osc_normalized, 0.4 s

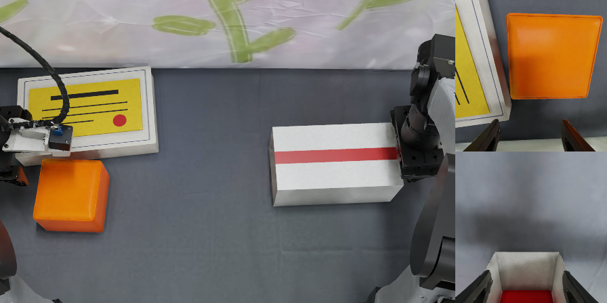R 285 -318 73, -1 -8 -100, -100 0 1, 74. L 285 298 115, -7 -19 -98, -100 8 5, 64. Camera -61 -6 954, 39 -2 -92, -4 -100 0

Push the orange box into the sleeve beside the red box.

[0.000, 0.000, 0.000, 0.000, 0.000, 0.000, -0.60, -0.006, 0.025, 0.001, 0.006, 0.006, 0.000, -0.38]
